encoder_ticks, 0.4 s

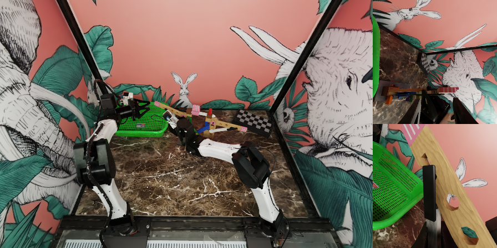R joints 49 124 90 25 28 -30, 477 109 220, 93 33 -16, 36 -75 56, 15. L joints 13 107 82 3 68 -59, 494 252 283, 53 -84 -14, -7 -21 98, 42. Camera -122 54 879, 64 0 -77, 1 -100 1
2605,3461,3074,2327,2363,1707,15,2192,3265,2980,2079,2823,1373,42

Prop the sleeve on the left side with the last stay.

2613,3478,3126,2236,2383,1652,0,2192,3246,2970,2049,2844,1399,43
